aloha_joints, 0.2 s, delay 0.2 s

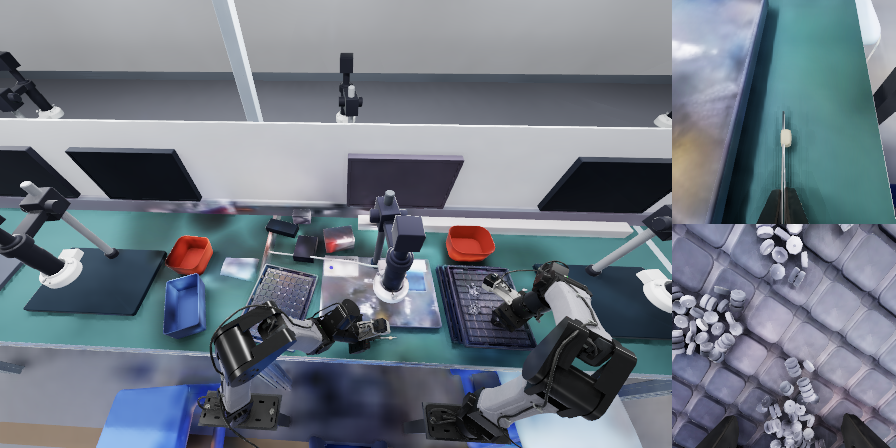R joints -34 97 67 -58 -7 -69, 265 -451 71, 11 10 -99, 57 -82 -2, 63. L joints -52 109 41 29 26 20, 203 -76 14, 8 -80 -59, -100 -9 -1, 4. Camera -44 27 890, 62 4 -78, 5 -100 -1
[-0.911, 1.906, 0.708, 0.500, 0.448, 0.357, 0.04, -0.599, 1.691, 1.177, -1.011, -0.123, -1.203, 0.69]

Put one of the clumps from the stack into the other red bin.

[-0.913, 1.916, 0.698, 0.477, 0.422, 0.335, 0.00, -0.601, 1.691, 1.176, -1.004, -0.131, -1.209, 0.68]
